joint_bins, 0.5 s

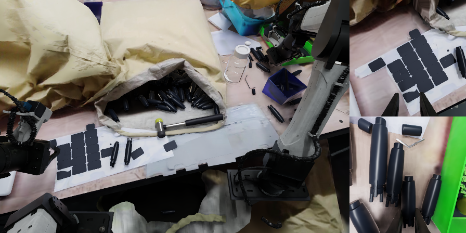R joints -17 123 88 -32 -3 -40, 432 -497 16, 36 -13 -92, 15 -97 20, 17. L joints 38 42 33 -60 22 44, 171 278 97, 47 -19 -86, -38 -92 0, 28. Camera -83 16 553, 53 -12 -84, -20 -98 1

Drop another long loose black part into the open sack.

127 111 147 104 128 127 38 128 128 128 128 128 128 78
